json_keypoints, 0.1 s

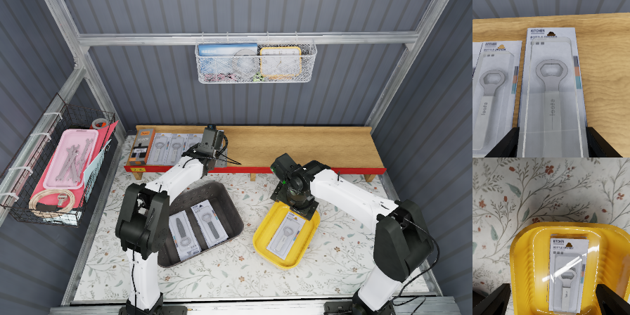R 307 -135 111, 19 -6 -98, -56 -83 -6, 86. L 514 135 134, 69 -1 -72, -5 -100 -3, 67. Camera -107 54 902, 62 -1 -78, -2 -100 -1
{"right": {"points": [284.5, -128.5, 228.9, 337.2, -91.4, 114.6, 277.6, -179.3, 108.1]}, "left": {"points": [430.8, 136.6, 220.7, 511.8, 91.4, 132.9, 516.5, 178.6, 135.8]}}

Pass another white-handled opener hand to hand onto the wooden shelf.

{"right": {"points": [273.3, -133.6, 220.9, 324.5, -103.2, 103.7, 262.6, -190.7, 103.0]}, "left": {"points": [434.0, 137.3, 211.7, 516.7, 96.2, 126.7, 520.6, 170.1, 126.9]}}
